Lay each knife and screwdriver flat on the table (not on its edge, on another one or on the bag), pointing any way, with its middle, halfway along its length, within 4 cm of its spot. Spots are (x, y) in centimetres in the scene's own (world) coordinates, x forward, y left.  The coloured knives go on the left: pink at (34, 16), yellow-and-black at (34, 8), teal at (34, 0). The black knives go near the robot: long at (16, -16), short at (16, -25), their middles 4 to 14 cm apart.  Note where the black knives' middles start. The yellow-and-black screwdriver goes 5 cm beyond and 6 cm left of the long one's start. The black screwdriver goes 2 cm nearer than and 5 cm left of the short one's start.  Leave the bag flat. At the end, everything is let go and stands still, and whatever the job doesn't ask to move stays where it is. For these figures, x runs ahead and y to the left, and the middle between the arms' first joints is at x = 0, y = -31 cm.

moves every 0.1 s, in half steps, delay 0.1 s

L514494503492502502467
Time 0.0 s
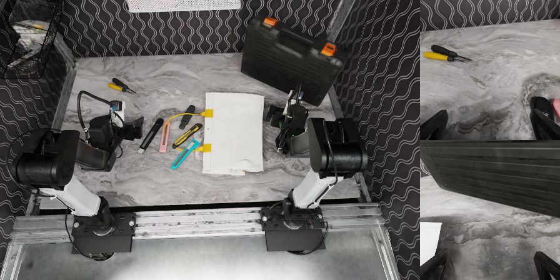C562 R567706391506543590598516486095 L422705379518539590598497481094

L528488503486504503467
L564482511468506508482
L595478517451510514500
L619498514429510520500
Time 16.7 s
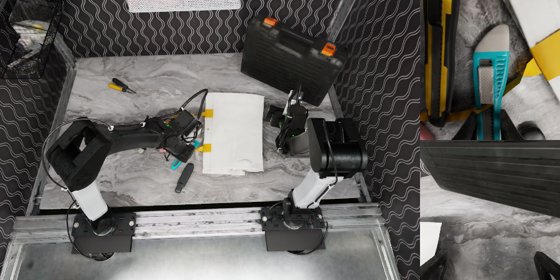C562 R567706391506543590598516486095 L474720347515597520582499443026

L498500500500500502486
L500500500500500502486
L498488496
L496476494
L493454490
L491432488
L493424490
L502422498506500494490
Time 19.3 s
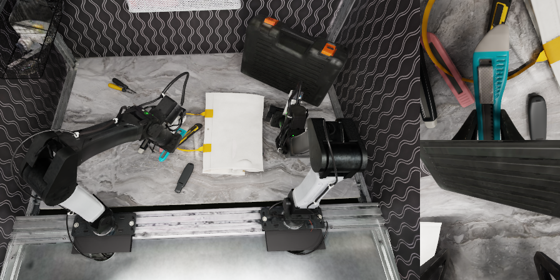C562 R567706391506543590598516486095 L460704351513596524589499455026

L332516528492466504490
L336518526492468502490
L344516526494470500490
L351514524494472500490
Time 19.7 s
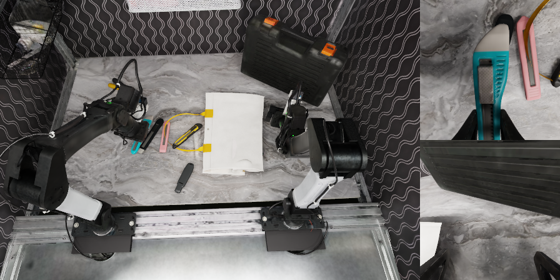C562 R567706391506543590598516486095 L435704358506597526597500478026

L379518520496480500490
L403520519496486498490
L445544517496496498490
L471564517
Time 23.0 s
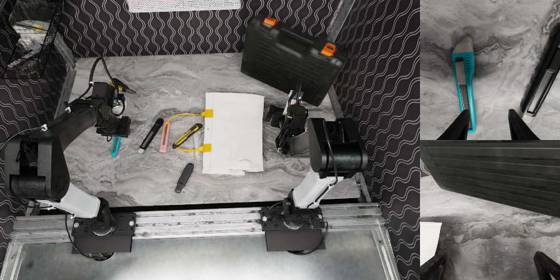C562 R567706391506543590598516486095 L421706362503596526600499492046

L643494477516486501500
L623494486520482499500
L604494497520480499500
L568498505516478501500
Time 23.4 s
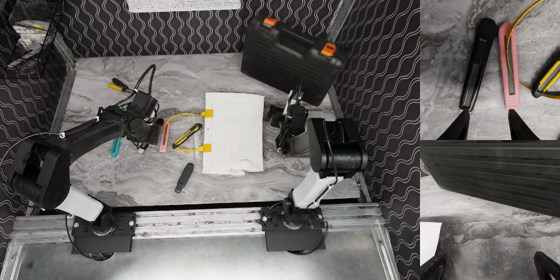C562 R567706391506543590598516486095 L446706356505595531599499488046

L543498512514480501500
L521486521514484499500
L511476525514488499500
L507476522512492499500
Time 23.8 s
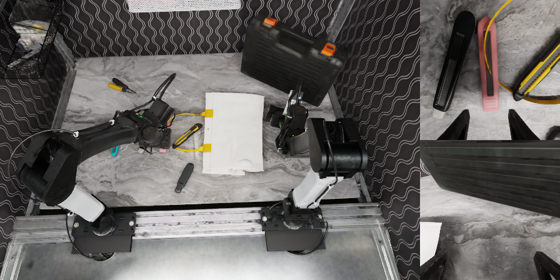C562 R567706391506543590598516486095 L453709354502595532600500493046

L507478520510494499500
L507480518510496501500
L507480516510498501500
L505484514508498500500
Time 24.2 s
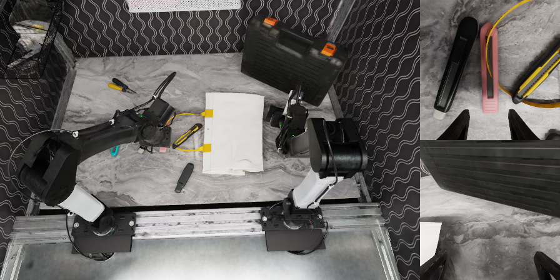C562 R567706391506543590598516486095 L453708356501594534600500496046

L502490508
L500494504
hold
hold
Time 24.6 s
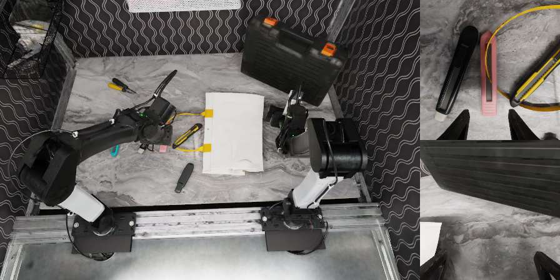C562 R567706391506543590598516486095 L454706357501593537600500497046

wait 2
L500514508
L499528514
L499550524
L499568526
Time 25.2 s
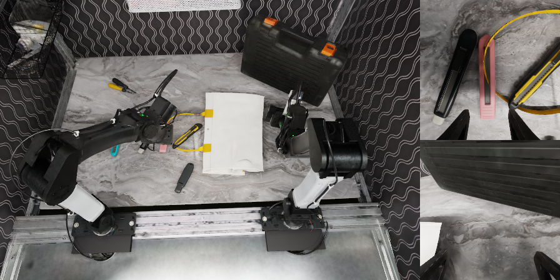C562 R567706391506543590598516486095 L454707359501592538600500497046

L493572524
L491566518
L493550510
L496538506
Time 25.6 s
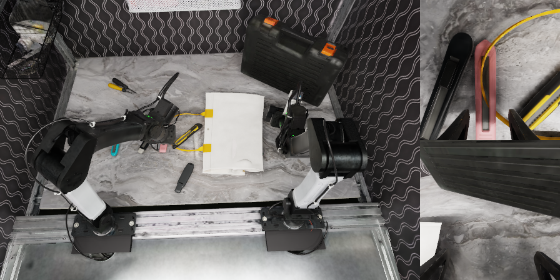C562 R567706391506543590598516486095 L455715363500592538600500498046

L494530498
L490526492
L489524487494502502500
L487524487492502502500
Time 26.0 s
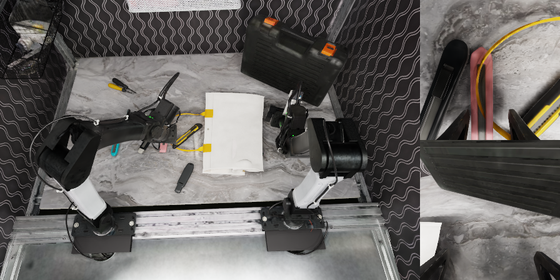C562 R567706391506543590598516486095 L456717365501591540600499498046

L487524485492502502500
L487524485492502502500
L489522485492502502500
L496514492
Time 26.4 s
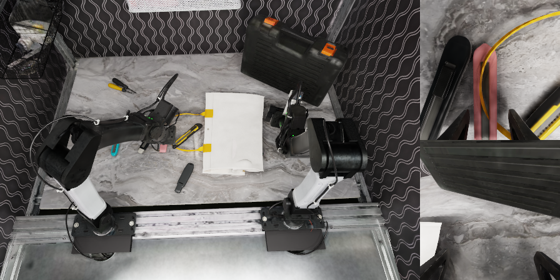C562 R567706391506543590598516486095 L454718364501592539600500498046

L500506496
hold
hold
hold
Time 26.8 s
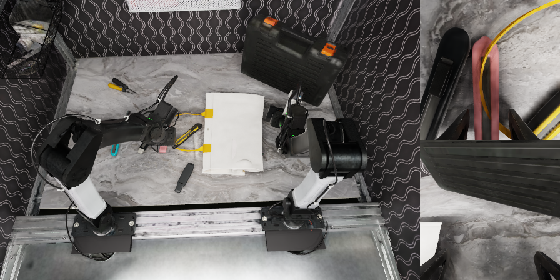C562 R567706391506543590598516486095 L454720363501593537600500497046

hold
L498500500500500500467
L498500500500500500467
L498500500500500500482
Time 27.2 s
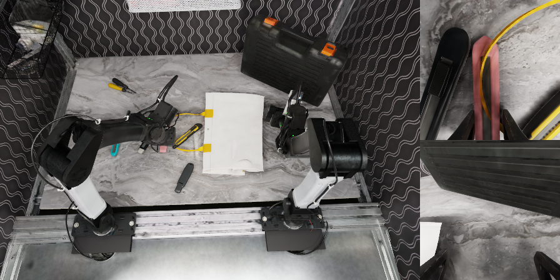C562 R567706391506543590598516486095 L454720363501593537600500497028

L500498500500500500489
L500498500500500500489
L500498500500500500489
L498486496
L499476490
L499454480
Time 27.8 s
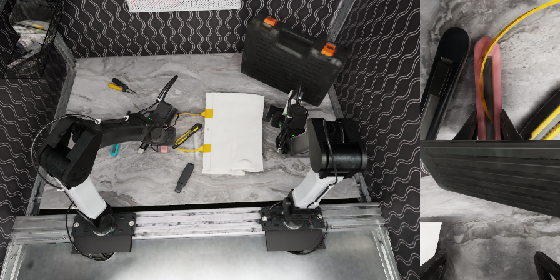C562 R567706391506543590598516486095 L454720363501593537600500497025

L499432472
L501428476
L505434480
L507454488
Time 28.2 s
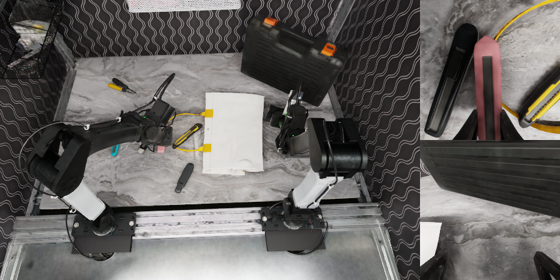C562 R567706391506543590598516486095 L452714360501593536600500497025

L508466496
L508472502506496498490
L510472507506498496490
L512470509508498496490
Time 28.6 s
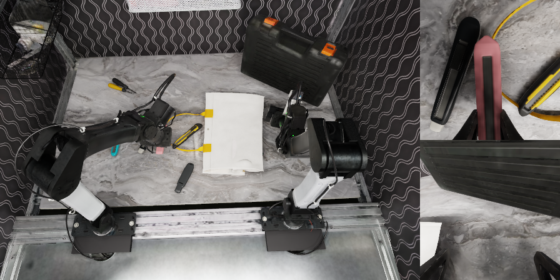C562 R567706391506543590598516486095 L452712358500594534600501496025

L512470509508498496490
L511474511508498496490
L506482508506498498490
L500492506
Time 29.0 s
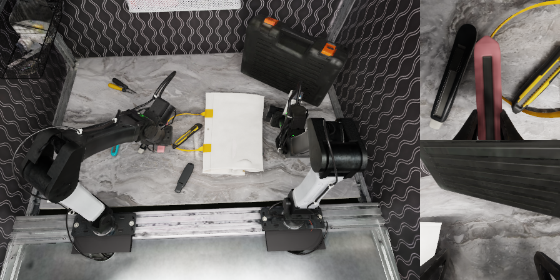C562 R567706391506543590598516486095 L454709358502593536600499497025

hold
hold
hold
hold
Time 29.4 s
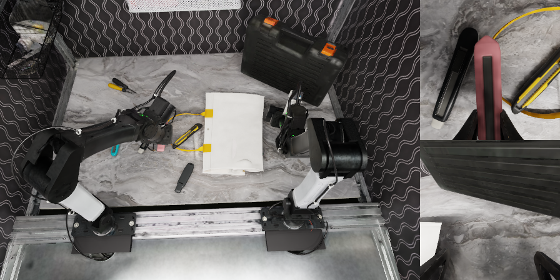C562 R567706391506543590598516486095 L453708359501593537600500497025

hold
L486496499
L472488501
L430484498500496500490
L394486499
L358500491496496502490
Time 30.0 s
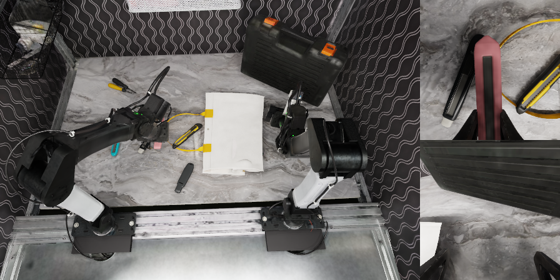C562 R567706391506543590598516486095 L448705361501592540600499501025

L349512484492500502490
L349520480490504501490
L355520483490506499490
L361520485492510498490
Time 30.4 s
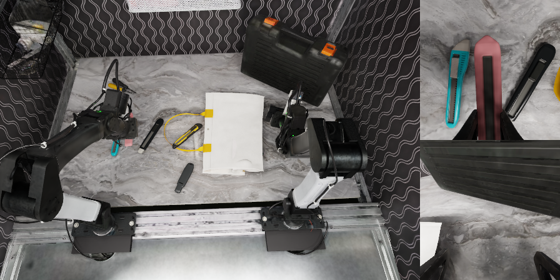C562 R567706391506543590598516486095 L424703361495591540599500511025

L364518487494512496490
L366518489496514496490
L370516495496514494490
L378516504498514494490
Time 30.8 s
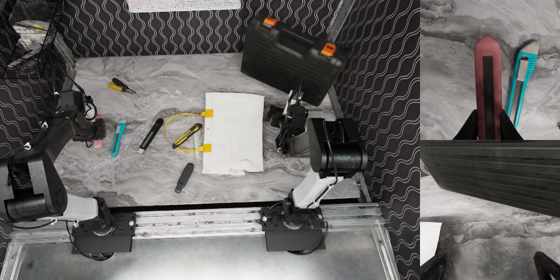C562 R567706391506543590598516486095 L393704359491593537598502519025

L383508512500514494490
L411514512502516494490
L433520511502516494490
L470548506502516492490
